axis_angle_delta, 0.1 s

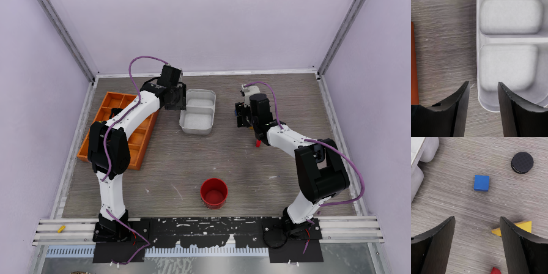R 435 -169 97, 81 23 -55, 28 -96 1, 57. L 476 101 114, 57 -15 -81, -11 -99 11, 36. Camera -141 -35 952, 49 3 -87, -1 -100 -4

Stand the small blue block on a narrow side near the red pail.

right position: 1.2 0.3 0.6; rotation: 0.23 -0.64 -0.73 6.2
left gripper: 3.6
